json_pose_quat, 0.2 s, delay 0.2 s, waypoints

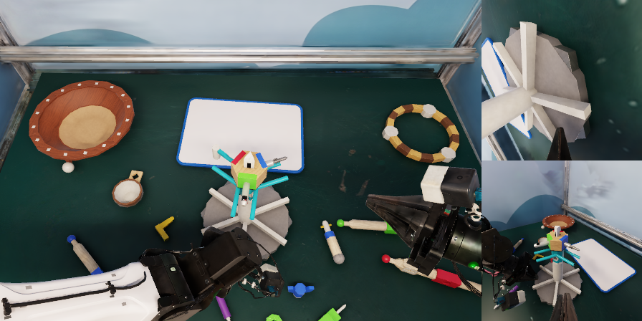R 214 -182 271, 55 81 -19, 83 -56 5, 0. L 232 23 50, 60 -26 -76, -71 29 -65, 0. Camera 4 10 703, 54 -1 -84, -1 -100 1
{"right": {"position": [0.214, -0.182, 0.271], "rotation": [0.284, -0.674, -0.376, -0.569], "gripper": 0.000}, "left": {"position": [0.232, 0.023, 0.050], "rotation": [0.188, -0.522, 0.780, -0.290], "gripper": 0.000}}

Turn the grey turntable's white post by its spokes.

{"right": {"position": [0.214, -0.182, 0.270], "rotation": [0.284, -0.674, -0.378, -0.568]}, "left": {"position": [0.232, 0.027, 0.030], "rotation": [0.188, -0.520, 0.785, -0.278]}}
